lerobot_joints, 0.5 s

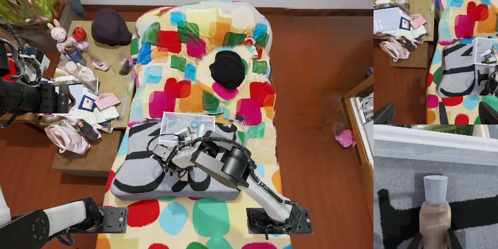R joints 61 143 80 -26 19 61, 244 13 37, 31 -14 -94, -3 -99 14, 25. L joints 14 77 98 -84 6 12, 273 357 493, 48 0 -88, 0 -100 1, 94. Camera -32 7 964, 45 0 -89, 0 -100 1
{"right_j1.pos": 61.0, "right_j2.pos": 143.1, "right_j3.pos": 80.0, "right_j4.pos": -25.5, "right_j5.pos": 19.5, "right_j6.pos": 61.2, "right_grip.pos": 27, "left_j1.pos": 13.5, "left_j2.pos": 76.8, "left_j3.pos": 98.4, "left_j4.pos": -84.1, "left_j5.pos": 6.4, "left_j6.pos": 11.6, "left_grip.pos": 100}

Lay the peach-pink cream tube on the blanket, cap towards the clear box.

{"right_j1.pos": 61.2, "right_j2.pos": 144.2, "right_j3.pos": 79.6, "right_j4.pos": -23.5, "right_j5.pos": 17.8, "right_j6.pos": 60.6, "right_grip.pos": 23, "left_j1.pos": 13.5, "left_j2.pos": 76.8, "left_j3.pos": 98.4, "left_j4.pos": -84.1, "left_j5.pos": 6.4, "left_j6.pos": 11.6, "left_grip.pos": 100}
